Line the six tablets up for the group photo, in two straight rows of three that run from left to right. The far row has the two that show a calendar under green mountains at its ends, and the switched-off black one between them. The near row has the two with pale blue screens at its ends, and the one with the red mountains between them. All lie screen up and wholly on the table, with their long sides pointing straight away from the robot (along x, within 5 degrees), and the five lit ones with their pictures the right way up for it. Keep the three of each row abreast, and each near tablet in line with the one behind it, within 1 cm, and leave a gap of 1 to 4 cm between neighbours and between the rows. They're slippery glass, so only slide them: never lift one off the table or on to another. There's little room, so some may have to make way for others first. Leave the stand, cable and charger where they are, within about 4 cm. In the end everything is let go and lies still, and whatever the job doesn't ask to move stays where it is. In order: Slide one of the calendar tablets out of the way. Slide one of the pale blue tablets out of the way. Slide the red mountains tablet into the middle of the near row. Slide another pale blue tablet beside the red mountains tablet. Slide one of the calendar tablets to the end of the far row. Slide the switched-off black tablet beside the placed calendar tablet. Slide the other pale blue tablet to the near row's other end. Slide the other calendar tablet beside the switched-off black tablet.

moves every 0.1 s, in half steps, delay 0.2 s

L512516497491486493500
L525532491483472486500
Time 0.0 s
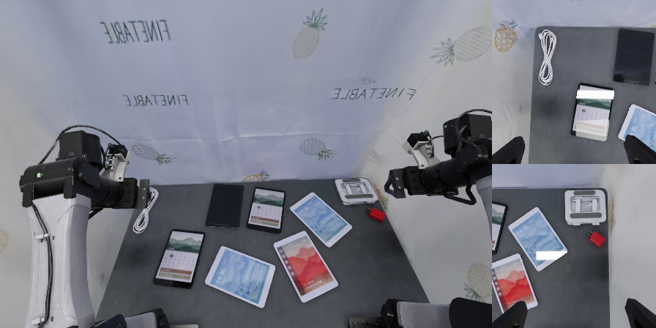C547 R601625344496590544600502505092 L421623337497588547600501504092

L548560490479448476500
L564584487476426469500
L572610486472410466500
L569616492478398468500
L566632495478390475500
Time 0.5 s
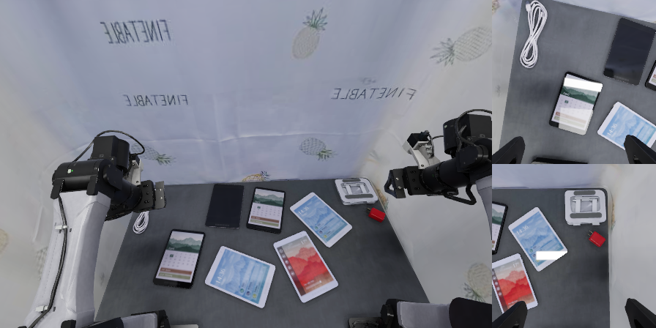C547 R601625344496590544600502505092 L431634336500594535597492524092

L568642501480388478500
L575656502479386481500
L580668503477386482500
L577664501479390487500
L575658502481394491500
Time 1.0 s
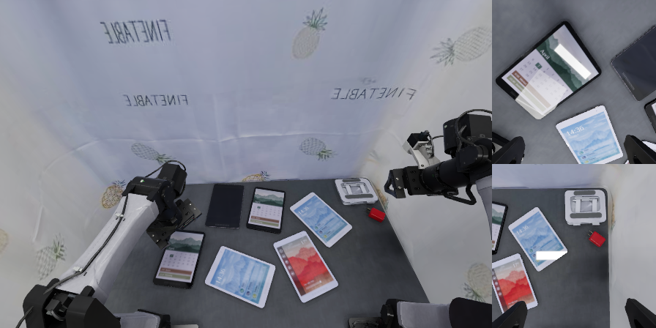C547 R601625344496590544600502505092 L448664331499599512566492575092

L559616505488416492500
L544580505492436492500
L523546508499458494500
L512536502498476496500
L503534492497488499500
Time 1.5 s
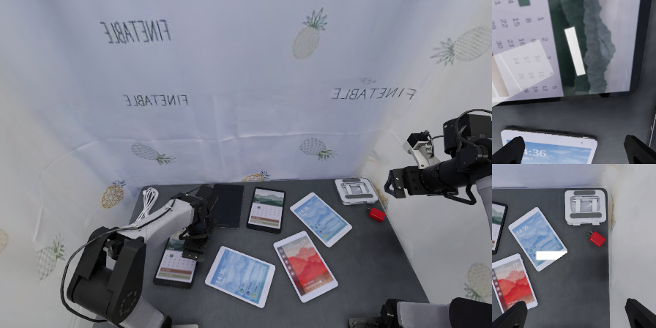C547 R601625344496590544600502505092 L460690332500600501521500598092

L500532489494494501500
L499526487494496501500
L497522488494498502500
L495520485493498503500
L497520484493498503500
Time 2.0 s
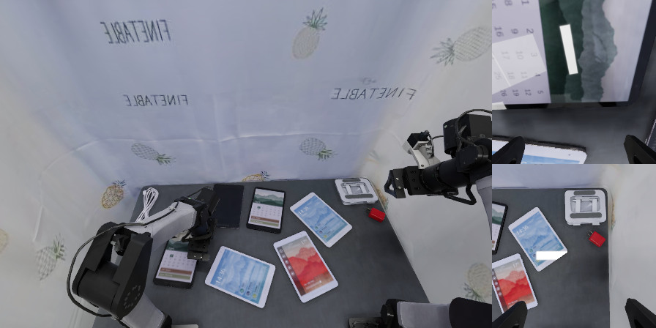C547 R601625344496590544600502505092 L462694334501600504514496599092

L496518482493498503500
L496516480491498504500
L496514480491500504500
L494512481491500504500
L494510481491500504500
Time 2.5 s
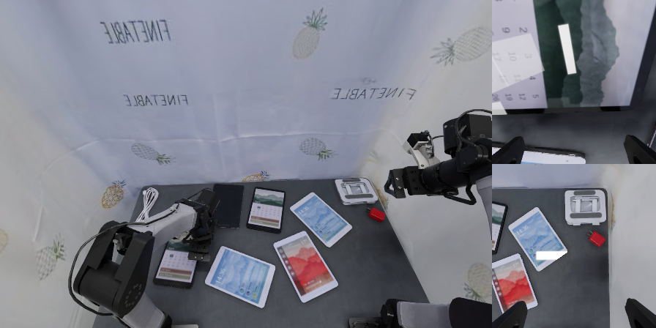C547 R601625344496590544600502505092 L462696334501600505514495599092

L495510478491500504500
L495510478491500504500
L495510478491500504500
L495510478491500504500
L493510479491500504500
L494508481491500504500
L495508483491500504500
L495508483491500504500
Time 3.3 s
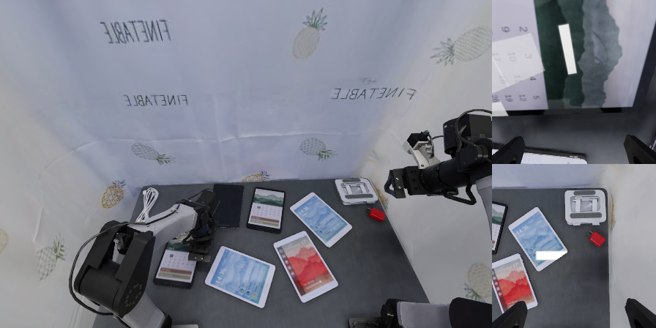C547 R601625344496590544600502505092 L462696334501600504514496599092

L495506483491500504500
L495504485493500503500
L495504485493500503500
L495504485493500503500
L495504485493500503500
L495504485493500503500
L495504485493500503500
L494504485493498503500
L494502487493498503500
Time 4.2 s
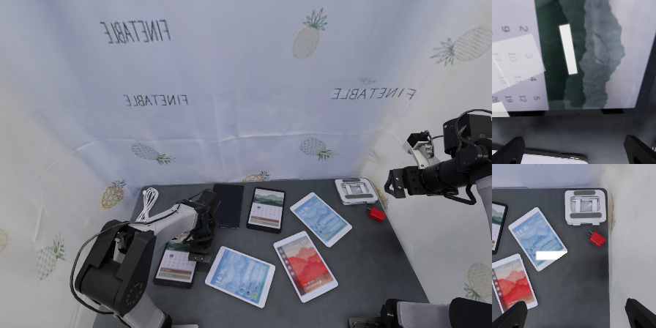C547 R601625344496590544600502505092 L462697334501600504514496599092

L495502489
L496500491
L497498493
L498498494
L498498494
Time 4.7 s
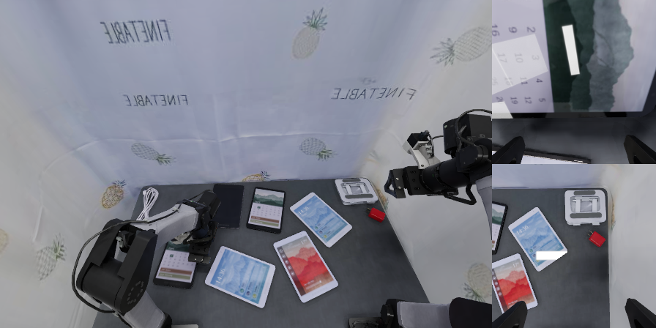C547 R601625344496590544600502505092 L462698333500600501514499599092

L498498494
L498498494
L498498494
L498498494
L498498494
L497498497
L497498499
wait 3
L501506502
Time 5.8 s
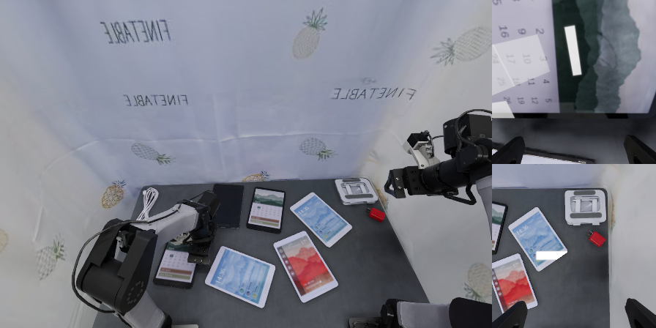C547 R601625344496590544600502505092 L461698332500600500514500599092

L501512502
L501518502
L501520502
L500526500500500500500
L500530500496500502500
L501526502
L501526502
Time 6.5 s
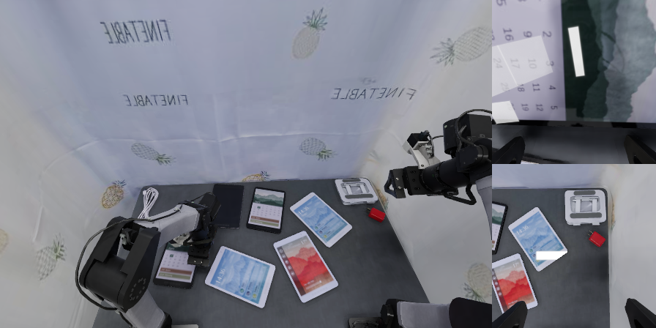C547 R601625344496590544600502505092 L461699330499600497513503599092

L501526502
L501526502
L501526502
L501526502
L501526502
L501526502
L501526502
L501526502
L501526502
L501526502
L501526502
L503494507504500498500
L505462515509500496500
L505446515509500496500
L505430515509502496500
L517448504510500493500
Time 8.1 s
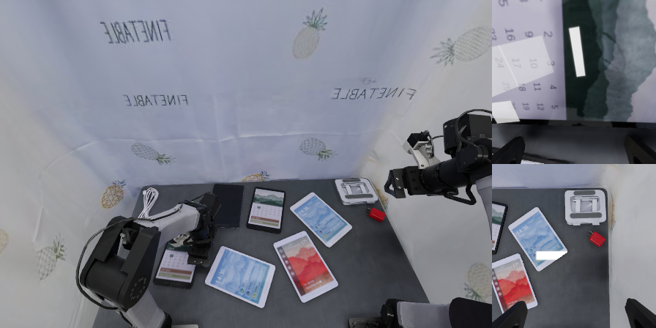C547 R601625344496590544600502505092 L461699330498600497513503599092

L526474489507500495500
L528494484504500494500
L526500484504498494500
L505514491502498495500
L494526501502500495500
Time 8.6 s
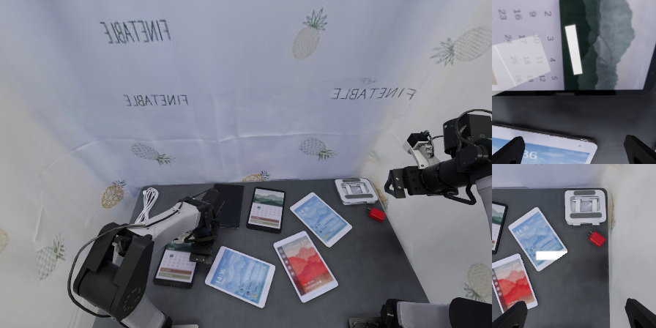C547 R601625344496590544600502505092 L464693330499600499515501599092

L488528507504500494500
L489526514507500495500
L489520520507502495500
L492516521507502495500
L490512522507502497500
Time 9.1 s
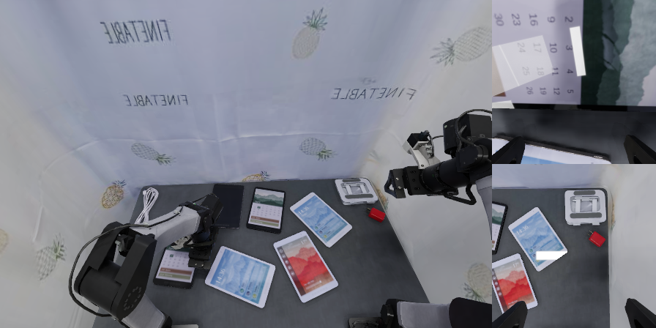C547 R601625344496590544600502505092 L462697327498600497513503599092

L489508520507502497500
L491508519507502497500
L491508519507502497500
L493508518506504498500
L494508520506504498500
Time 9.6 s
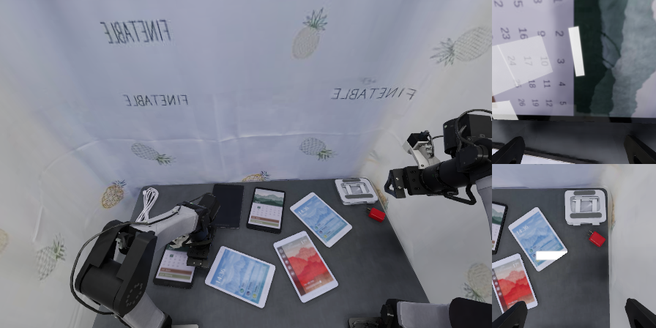C547 R601625344496590544600502505092 L460698329499600498513502599092

L495508519506502498500
L497504523507502497500
L500502524509502496500
L500500524509502496500
L500500524509502496500
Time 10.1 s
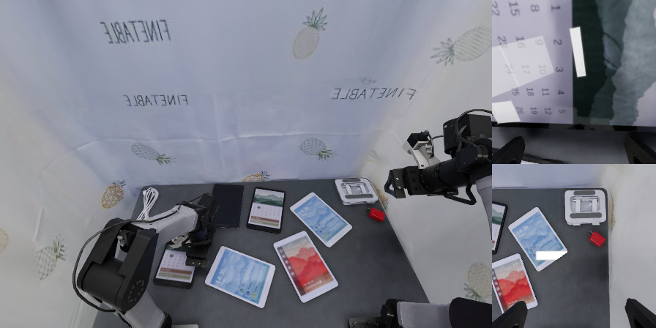C547 R601625344496590544600502505092 L460699329498600497514504599092

L501500522507502497500
L501500522507502497500
L501500522509502496500
L501500522509502496500
L501500522509502496500
L501500522509502496500
L501500522509502496500
L501500522509500496500
L502500521507500497500
L501500508
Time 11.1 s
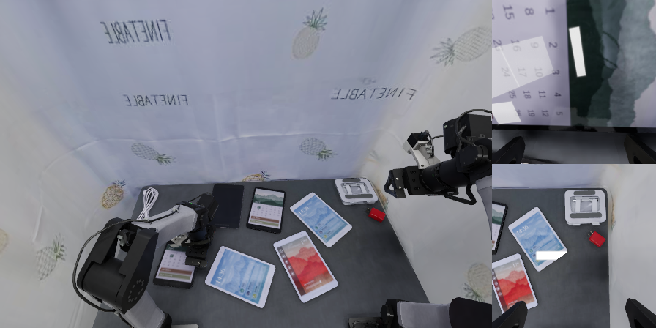C547 R601625344496590544600502505092 L459699330499600498514502599092

hold
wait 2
L497500499
L493500499500502500500
L486500504500498500500
L481500506500494500500
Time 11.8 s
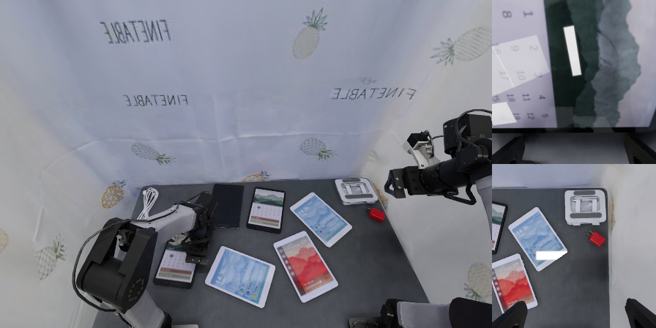C547 R601625344496590544600502505092 L459699332500600501515499599092

L472500510500486500500
L466500513498480501500
L459500516498474501500
L455498517498472501500
L451496517499470503500
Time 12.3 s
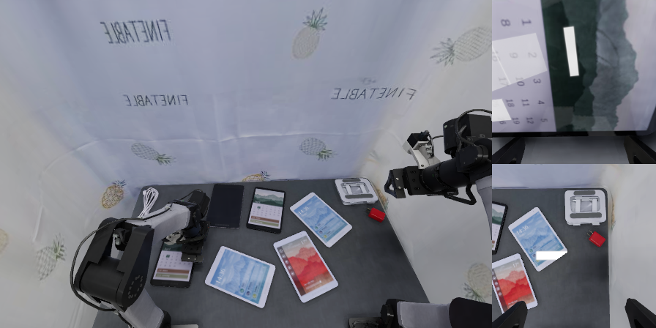C547 R601625344496590544600502505092 L454700334501600501508499600092

L450496515499468503500
L448496512499468503500
L447498508497466503500
L443498505497466503500
L445498504497466503500
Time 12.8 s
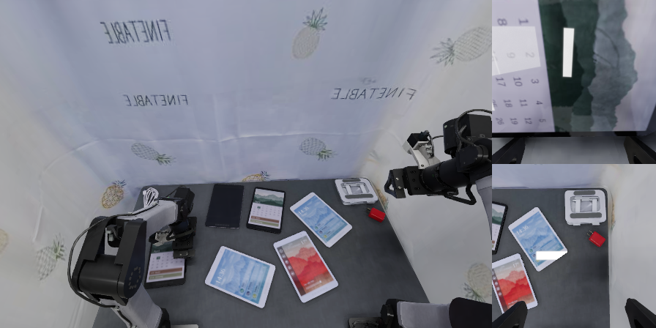C547 R601625344496590544600502505092 L445700338501600501489499599092

L444496501497466503500
L445496498497466503500
L449498494497468503500
L456498493497470503500
L465498494497474503500
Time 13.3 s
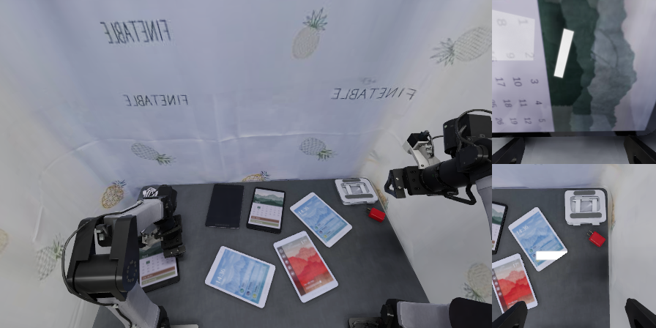C547 R601625344496590544600502505092 L434699339501600502469499595092

L471498493497478503500
L480498494497482503500
L485498496497486503500
L489498496497490503500
L491498495497492503500
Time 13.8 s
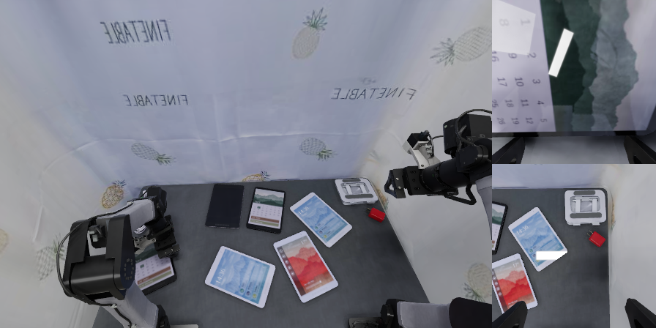C547 R601625344496590544600502505092 L429699339501600502458499591092

L492498497497492503500
L492498497497492503500
L492498497497492503500
L492498497497494503500
L494498496497494503500
L494498496497494503500
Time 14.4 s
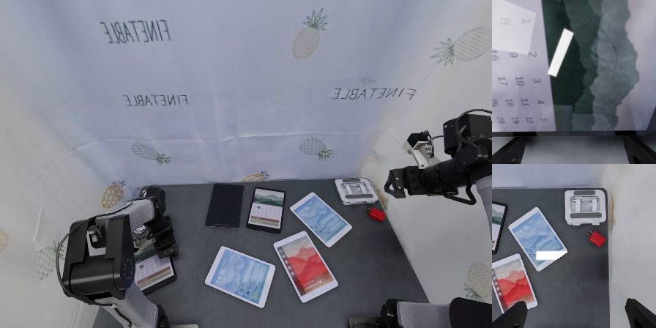C547 R601625344496590544600502505092 L428699339501600502457499590092

L494498496497494503500
L494498496497494503500
L494498496497494503500
L494498496497494503500
L494498496497496503500
L496498495
L496498495
L496498495
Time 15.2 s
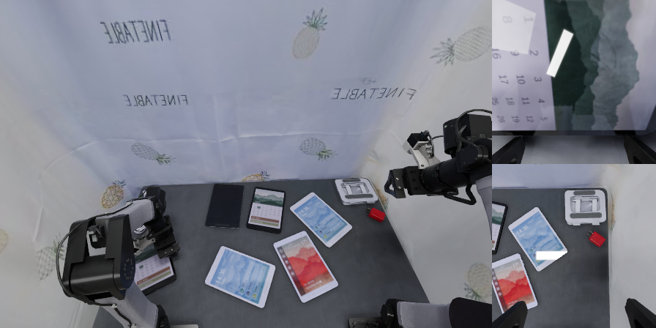C547 R601625344496590544600502505092 L428699339500600502454499589092

L498500494
L498498494
L498498494
L498500496
L498500494
L498498496
R482506484497496497488 L496498495496498502500
R465514469491492493488 L495498493496494502500
R431530447485480487494 L494498492496494500500
R408540429481472482500 L493498490496492500500
R400552419482466479500 L496498491496494500500
R405558426484466479500 L498498490
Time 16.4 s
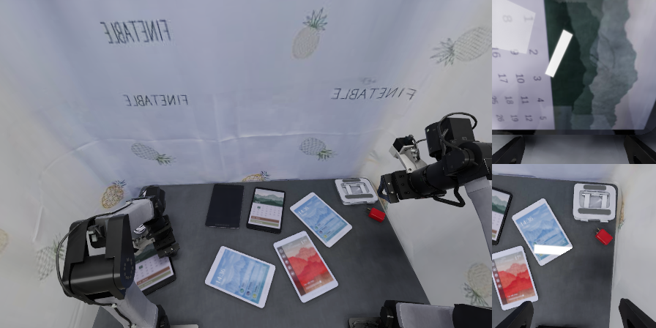C547 R593629341495592539599499516081 L427699339500600502452498588092

R408570433483466477500 L509492496496500500500
R405576443486464478500 L519486503
R403584448486462478500 L522464506498502501500
R401590452487460480500 L523446503
R394600452484460483500 L521434504500524500500
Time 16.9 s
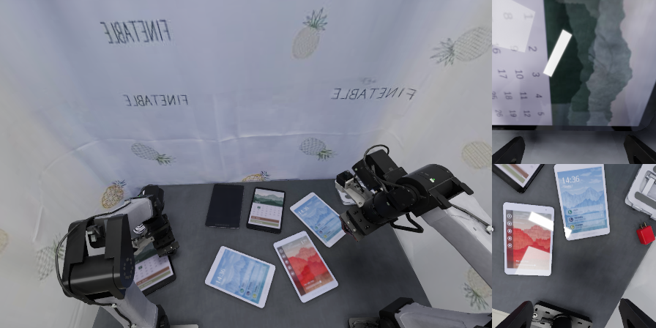C547 R570641328496596526587491548081 L427698340500600502450498586092

R390606447482460488500 L518426507502546499500
R388608444483462492500 L517402519508586503500
R385608441482462495500 L521384528511620504500
R383614437480464498500 L523370527513642510500
R383618435478466501500 L524366520512654512500
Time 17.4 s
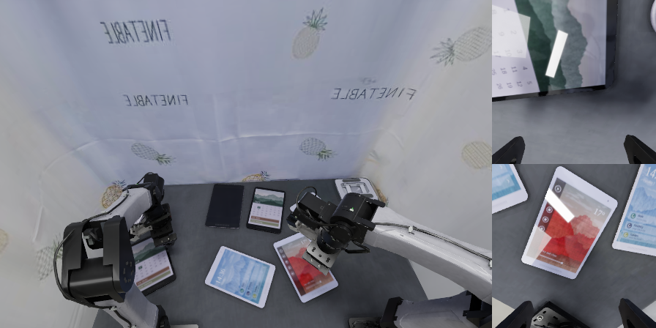C547 R546664315502599512561489579081 L428687346499600506469494595092

R385610441480470504500 L526370504510658518500
R384600444481472506500 L527370497509660520500
R408570459486480508500 L529370487509662525500
R428544470489486509500 L531366482509662526500
R455522487493494509500 L532374473510654528500
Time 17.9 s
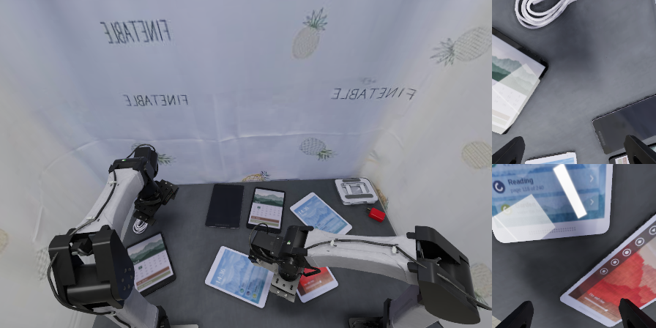C547 R526685305503600502542497591081 L427665353499599516544486589092

R474522491496496506500 L530382468510646528500
R494526492 L527412467508616523500
R504532489497498497500 L524436470505588517500
R516532487495498493500 L521466478502556510500
R519530488494500492500 L519480488502534506500
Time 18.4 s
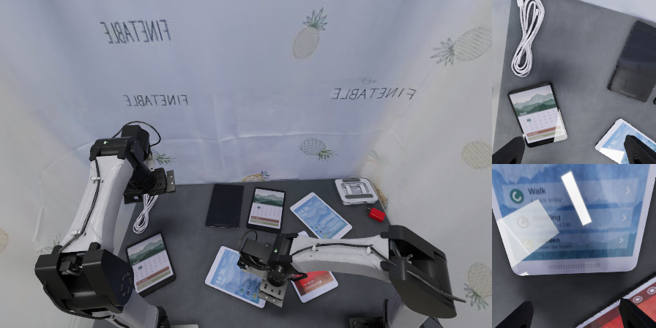C547 R517692304498600500538501592081 L428643353499597524598496521092

R516526487494500492500 L515484495505522502500
R515524489495498493500 L513488501506514499500
R515522489494498492500 L513490505506510499500
R514518487494498492500 L511492506506508499500
R514516487494500492500 L511494506506508499500
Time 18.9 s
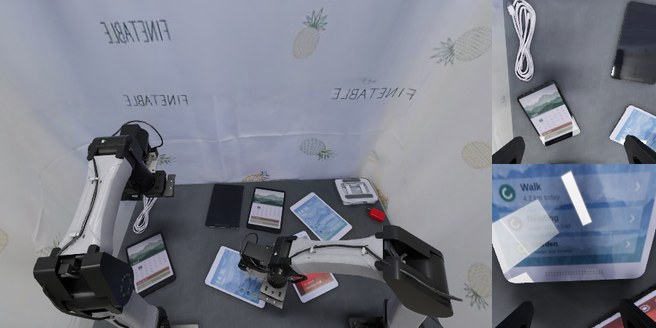C547 R518695304498600500538501592081 L428642351499598522600500506092

R515512489495500493500 L511494506504508500500
R515512489495498493500 L513494505504508498500
R515512489495498493500 L513494505504508498500
R517512488494498492500 L513494505506508498500
R517510488494498492500 L513492505506508498500
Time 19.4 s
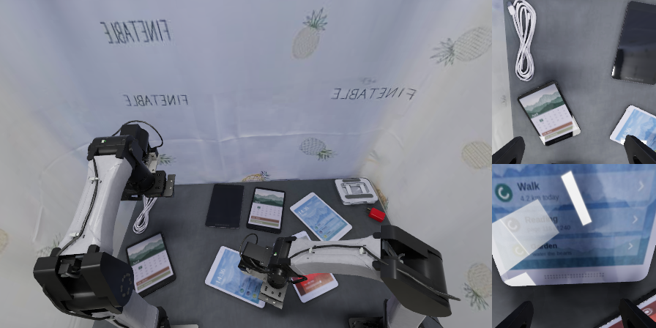C547 R518696304498600500538501592081 L428642351499598522600500506092

R516510487494498492500 L513492505506508498500
R517510488494498492500 L513492505506508498500
R517510488494498492500 L514492507506508498500
R517510488494500492500 L514492507506508498500
R517510488494498492500 L514492507506508498500
R516510487494498492500 L514492507506508498500
R517510488494498492500 L514492507506508498500
R517510488494500492500 L513494505506508498500
R517510488494498492500 L512494503504506498500
R517510488494498492500 L510494502
R517510488494500492500 L507494501
R516510487494498492500 L505494502
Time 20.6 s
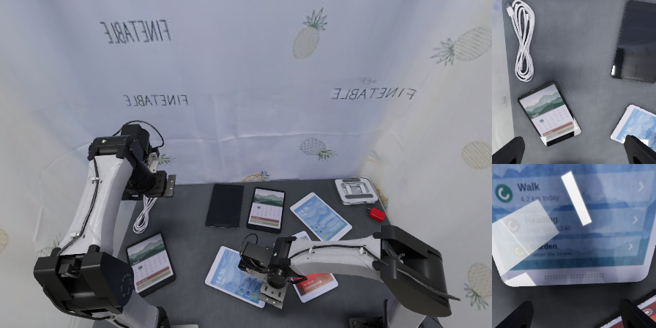C547 R518696304498600500538501592081 L429642351499598522600500504092

R516510487494498492500 L505494502
R517510488494498492500 L505494502
R517510488494498492500 L505494502
R517510488494498492500 L505494502
R517510488494498492500 L505494502
R517510488494500492500 L505494502
R517510488494500492500 L505494502
R515508489495500493500 L505496502
R515506489495500493500 L504496500
R515506489495500493500 L504498500
R513506490495500493500 L504498500
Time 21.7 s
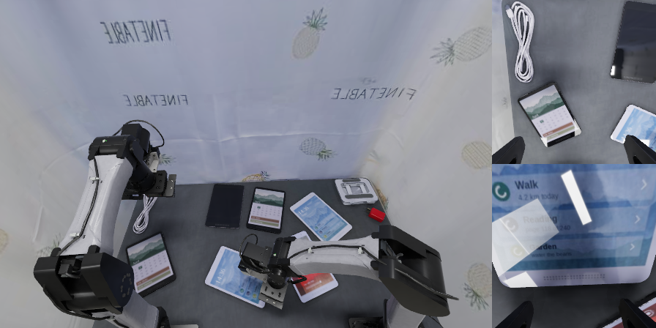C547 R518697303498600500538501592081 L429641351499597522600500503092

R513506490495500493500 L504498500
R513506490495500493500 L504498500
R513504490495500493500 L504498500
R513504490496500495500 L503498501
R513504490496500495500
R513504490496500495500
R511502491
R509500492
R509502492
R510500493
R508500494
R508500494
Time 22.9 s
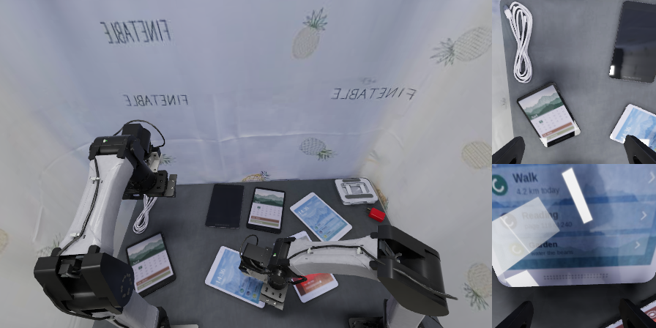C547 R518698303499600499538501592081 L429641351500597522600500503092

R508500494
R506508498499500498500
R501514502
R499518503
R497520503
R499524503500500500500
R501528502499500498500
R499522503
R499522503
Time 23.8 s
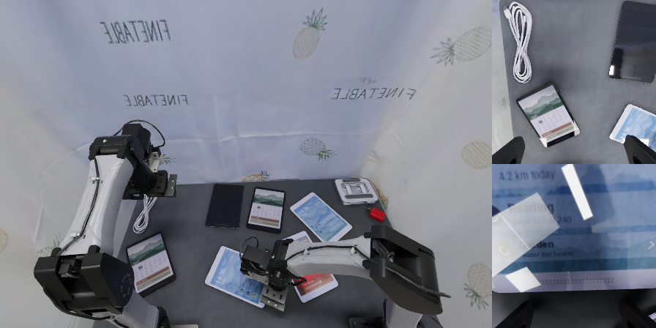C547 R520700302502600498538501592081 L430641351500597522600500503092

R499522503
R499522503
R498522501
R501522502
R501522502
R499522503
R501522502
R501522502
R501522502
R500522500
R500522500
R493490505502500504500
R488458507503500507500
R487442506504500509500
R487426506504500509500
R498438501504500514500
R509460492504498518500
R520482487502496514500
R519494488502496514500
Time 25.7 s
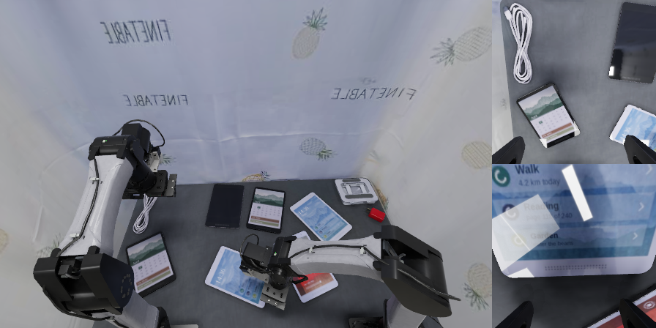C547 R520695302500600498538502593081 L430641352500597523600500503092

R486502502504496514500
R462508512505498515500
R455510517506498513500
R460516518504500509500
R463510516502500506500
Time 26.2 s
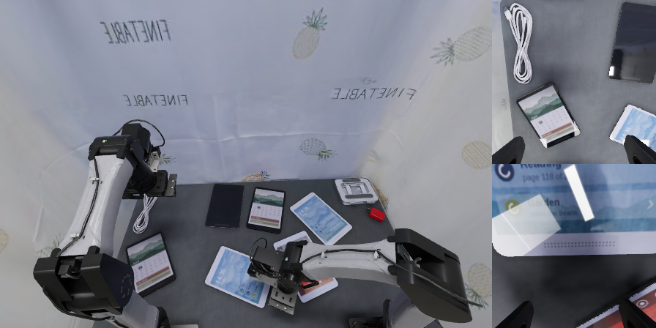C547 R524697300499600498537503593081 L430641352500597523600500503092

R462502519505500507500
R464496518505500507500
R470498517503502503500
R472498516
R473500514503500501500
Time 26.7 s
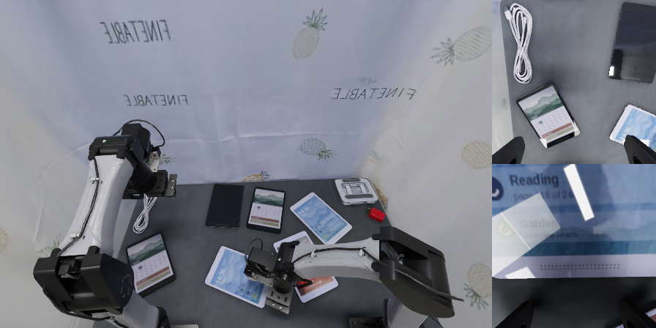C547 R522700301500600497537503593081 L430641352500597523600500503092

R477500512
R479500511
R479500511503500503500
R479500511
R479500511
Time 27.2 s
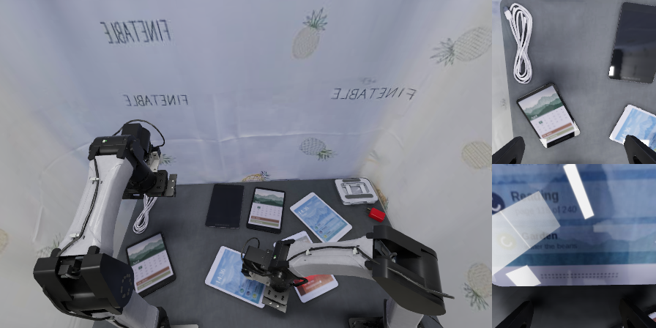C547 R521700301502600497537502593080 L430641352500597523600500503092

R479500511
R479500511
R482500510
R484500509
R484500509
